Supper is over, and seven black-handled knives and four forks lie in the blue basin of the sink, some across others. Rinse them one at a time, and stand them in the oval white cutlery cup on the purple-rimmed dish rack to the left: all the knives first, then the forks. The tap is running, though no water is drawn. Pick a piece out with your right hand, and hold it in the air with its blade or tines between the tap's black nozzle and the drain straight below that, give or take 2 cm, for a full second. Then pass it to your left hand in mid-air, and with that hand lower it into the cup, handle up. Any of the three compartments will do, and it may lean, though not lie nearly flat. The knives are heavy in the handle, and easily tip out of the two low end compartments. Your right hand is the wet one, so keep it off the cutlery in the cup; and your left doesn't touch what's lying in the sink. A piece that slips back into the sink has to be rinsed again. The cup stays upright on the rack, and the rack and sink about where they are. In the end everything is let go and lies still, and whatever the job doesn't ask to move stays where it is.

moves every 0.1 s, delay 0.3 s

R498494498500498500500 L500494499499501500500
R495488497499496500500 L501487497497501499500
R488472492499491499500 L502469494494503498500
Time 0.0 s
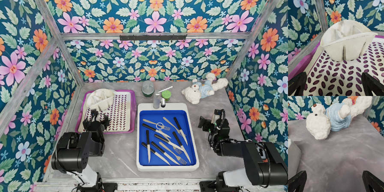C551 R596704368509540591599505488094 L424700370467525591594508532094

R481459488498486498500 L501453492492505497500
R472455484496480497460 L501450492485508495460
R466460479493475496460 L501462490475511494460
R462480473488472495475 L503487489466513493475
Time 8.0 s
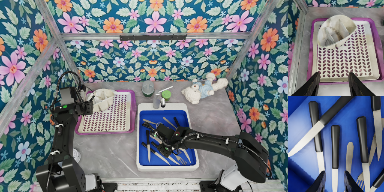C551 R522713322482597516566500575031 L422670367500575566600499500050

R501517499
R501515499
R501514499
R501514499
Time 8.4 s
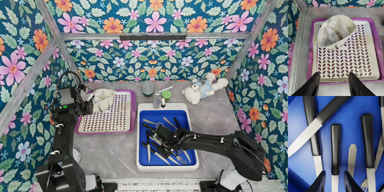C551 R522717322481597516566500575031 L422670367500575566600499500050

R502512499
R502510498
R503509498
R503508498
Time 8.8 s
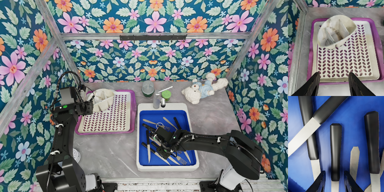C551 R522719322481597516566500575031 L422670367500575566600499500050

R504508498
R503507498
R504507497
R503507497
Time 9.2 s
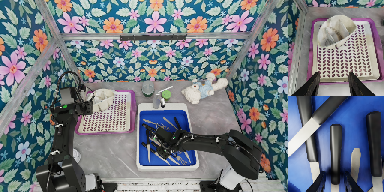C551 R522720323480597517566501575031 L422670367500575566600499500050

R504507497
R504507497
R504506497
R503506497
R503507497
R504507497
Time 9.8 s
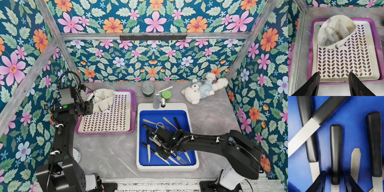C551 R522720323480596517566501575031 L422670367500575566600499500050

R503506497
R503507497
R503507497499501499469
R504506497499501499469
R505507497499501498485
R505507497499500498485
R505506497499500498485
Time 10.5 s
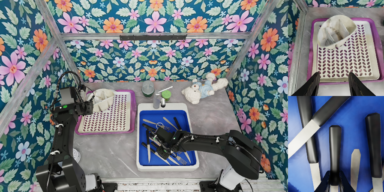C551 R521720323479596517566501575015 L422670367500575566600499500050

R505502498
R505498498
R505486500
R505474502
R504460509502498500490
R502449517506496502490
R500450519508494504490
R501455524513490505490
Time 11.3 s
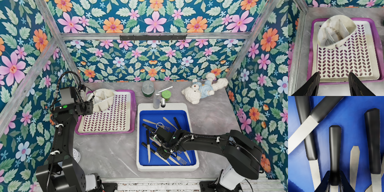C551 R523719322482597516567500575015 L422670367500575566600499500050

R503462527516487505490
R502467530520484506490
R498470531523482508490
R493473528525481509490 L505500498502501499500
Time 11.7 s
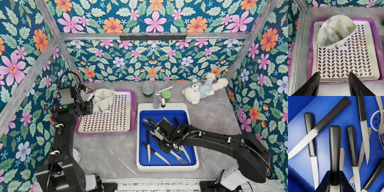C551 R523707329478595523563496578015 L422670367500575566600499500050

R489474527525480510490 L509499497503502498500
R485471527526480511490 L521498491507504495500
R483468527527480513490 L534497485511507492500
R480467524526481514490 L544494481515509489500
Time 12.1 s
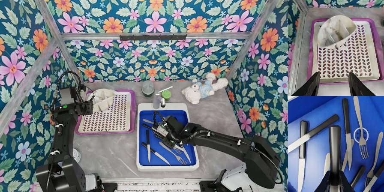C551 R525704335470589533553487584015 L421670367500575566600499500050

R479467521525481514490 L550490483517511487500
R479467517522484513490 L542491489515510489500
R480467516521484513490 L542492490515510488500
R480466516522484513490 L544494489515510488500
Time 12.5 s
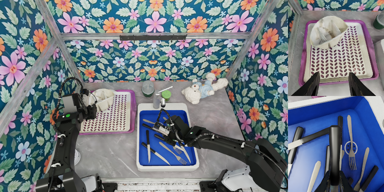C551 R524702341458579544541474587015 L429671362507568573600494495050

R482466515520485513490 L542495487513509488500
R482466514520485513490 L543493486514509488500
R481465513521484513490 L543492486514509488500
R481467511520485513490 L542495486513509488500
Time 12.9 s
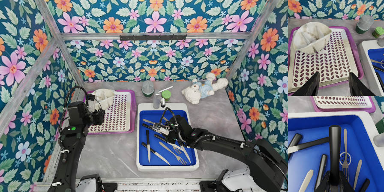C551 R521700345447569548532464588015 L441670358520557580598486485050

R482469511520485512490 L543496485512509487500
R482471510520485512490 L542496485512508487500
R483473511520485512490 L543498483512508487500
R483472510520485512490 L541499483511507487500
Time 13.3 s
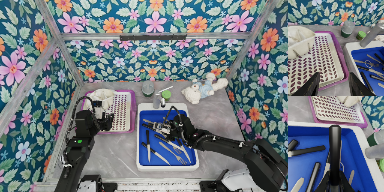C551 R518696348436558550526455585015 L454669353533544584594479474050

R483470509520485512490 L539500484511505487500
R483468508521484512490 L538500485510504487500
R484469507520485511490 L537501486509504487500
R485471506519486511490 L536500487509503487500
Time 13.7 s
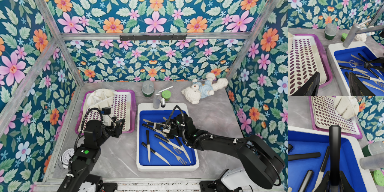C551 R516695351427547549520446582015 L469671346547531582587472460050

R487473505518487510490 L531499489508502488500
R489474503516489509490 L533499492508502488500
R491476502514491507490 L534501496507501488500
R493477500511493506490 L525499498506500490500
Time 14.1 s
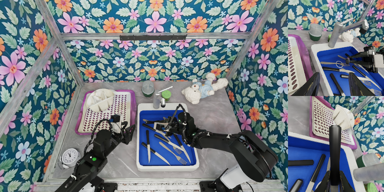C551 R512692353417534545515437576015 L485673339559519578579466449050

R495480500509495505490 L521494507507499491500
R496483501507496504490 L517488513507498491500
R497485501506497504490 L515487512507499492500
R497486501506497503490 L515484512506500493500
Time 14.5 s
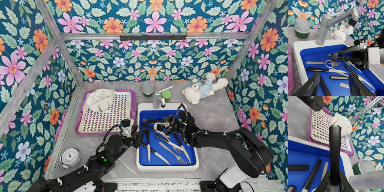C551 R511690354414529543514433573015 L495679339563517576575463446050

R497488501505498503490 L513479512506500493500
R498491501504499502490 L513481513506500494500
R499493501 L509488510504500495500
R499496501 L506493507503501497500
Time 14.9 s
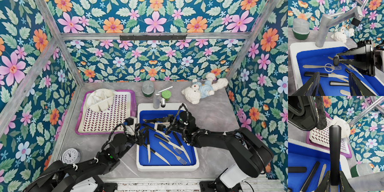C551 R510687354413525542514430570015 L499679344562513578575462446050

R500497501 L505493506502501497500
R500498501 L505492508502501497500
R500498501 L505494508502501497500
R500498501 L505495505502501498500
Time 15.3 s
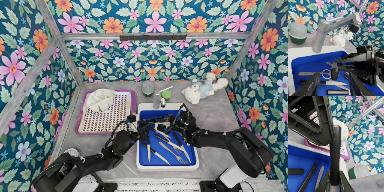C551 R510686354412523542514429569015 L501679347562511578575461446050

L504496504
L504495503502502498500
L503495503501502498500
L503496501
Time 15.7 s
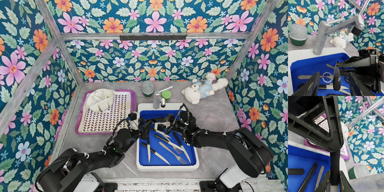C551 R510686354412523542514429569015 L502678349561510578575461446050

L503495499
L503497498
L502497498
L502497498
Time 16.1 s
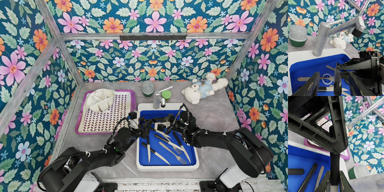C551 R510686354412523542514429569015 L503678350562509578574461446050

L502497499
L501497499
L501497500
hold
hold
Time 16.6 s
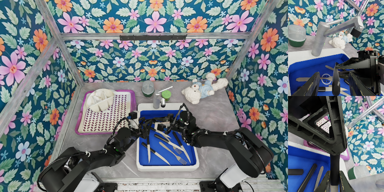C551 R510686354412523542514429569015 L503678350563509578574461445050

hold
hold
hold
L500500500500499500460
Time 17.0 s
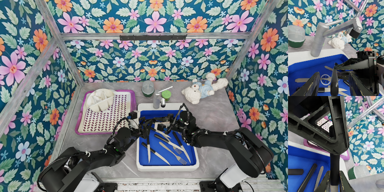C551 R510686354412523542514429569015 L503677350563508577573460444050

L499500500500499500460
L499500500500499500469
L500500500500500500489
L500500500500500500490
L500500500500500500490
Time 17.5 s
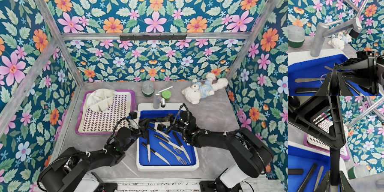C551 R510686354412523542514429569015 L504677350563508577573460444011

L500500500500500500490
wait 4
R500500500500500500522
R500500500500500500522
R500500500500500500518
hold
hold
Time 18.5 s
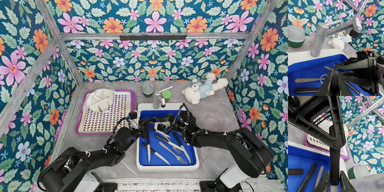C551 R510686354412523542514429569036 L504677350563508577573460444010

hold
R505499497
R511498494
R520498488497503500500 L495497499
R527504481493505499500 L490494497
R522513480487510498500 L478486496500498501490
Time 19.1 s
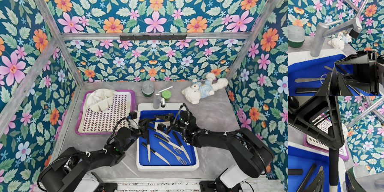C551 R510684354412522543515428568036 L504677350563508577573460444010

R514519484482514497500 L469481495499498502490
R508524490482513497500 L474490494497499503490
R504529491482512496500 L475497497494497506490
R504531493482513496500 L476503501490496508490
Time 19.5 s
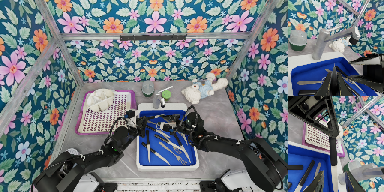C551 R517679351416521549523430568036 L498669350561503580573460445010

R503529493482514497500 L469496505490493509490
R503524494486511497500 L478495503493495507490
R504521495487512498500 L478496504493494507490
R502520496486513498500 L476501506491493509490
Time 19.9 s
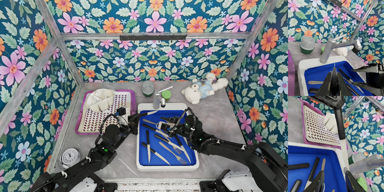C551 R517682349421528554529438573036 L490664351556505583577460450010

R499519494485514498500 L467493509491490509490
R500515496489511498500 L476492505494493507490
R500511499489512499500 L476491505494493507490
R500511500489513499500 L474495507492491508490
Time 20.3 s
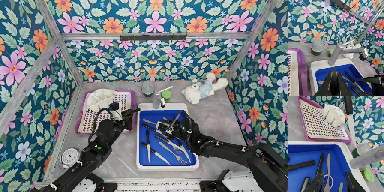C551 R517686348427535559536446576036 L481658354548510587582460460010

R497512498487514499500 L466490510491488509490
R498512498490510499500 L476493506493492507490
R499516498489511498500 L474496507492491507490
R500521498487512497500 L471500509490490508490
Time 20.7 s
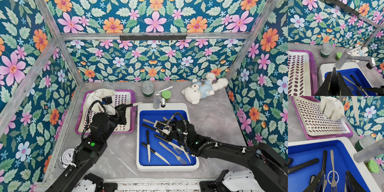C551 R516688347434541563544454577036 L473651356539515591587462469010

R497521496486514497500 L464494513490487509490
R498518497489511497500 L474495509493490507490
R500519497488512497500 L473498509493490507490
R501520497487513497500 L469502511492489508490
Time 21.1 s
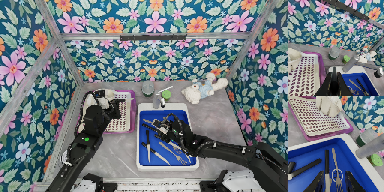C551 R514688347440546565552461576036 L464645360528520594591464480010

R498521496486514497500 L460497515491486508490
R499519495489510497500 L471498510493490507490
R500520495489511497500 L471502510493491507490
R501521495488512496500 L468507513493491507490
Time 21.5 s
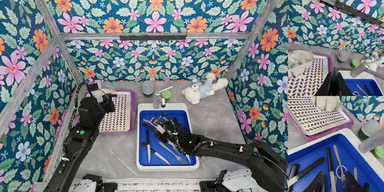C551 R513690346447553567560468573036 L455640364516525596594467493010

R498520495486514496500 L459507518492488507490
R498520494486514496500 L460512521493488507490
R500522493485515496500 L462517520494490507490
R502524492485515496500 L464521520494491506490
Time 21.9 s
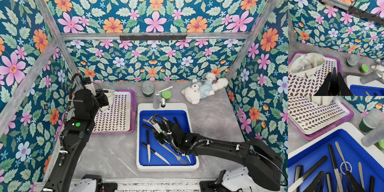C551 R511692346454559566568475569036 L445638369504529595596471505010

R501526492483518495500 L465522522496492506490
R501526491483518495500 L469518522498493505490
R502523492486515495500 L478510517500495505490
R505525490484516495500 L484506512501497504490
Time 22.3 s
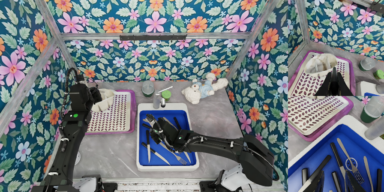C551 R509693345462567564577484562036 L432645376491537592595476519010

R504526489483518494500 L488503509502498504490
R501527489481520494500 L490502507502498503490
R501528487480521494500 L493503505501499503490
R504529485478522493500 L496504502
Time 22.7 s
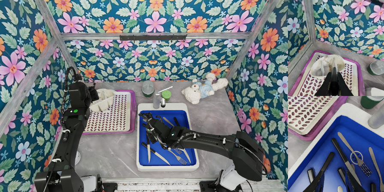C551 R507696345473576559587493550036 L426649381485538591595479524010

R504529484477521493500 L496504501
R507526484482515493500 L497505501
R509526483483514493500 L497506500
R510525483484513493500 L497506500
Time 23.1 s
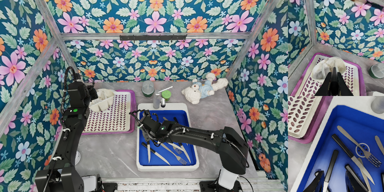C551 R503699345482584551594499534036 L425648382484536592595479524010

R505524486484513493500 L498507500
R505524486484513493500 L498506500
R506525486483513493500 L500504500
R509523486486510493500
